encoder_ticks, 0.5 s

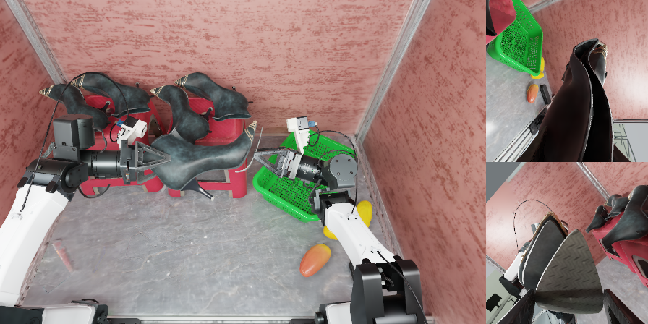R joints 5 79 52 56 -69 72, 317 -113 380, 23 96 15, 72 -6 -69, 65. L joints -9 75 83 -40 67 -44, 281 103 388, 19 -96 -22, -21 -26 94, 46. Camera -121 -69 891, 63 -1 -78, 0 -100 1
2109,2948,2638,2682,1260,2863,65,1950,2906,2996,1591,2813,1545,46

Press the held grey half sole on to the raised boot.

2140,2966,2685,2683,1240,2859,60,1949,2903,2991,1593,2808,1542,1
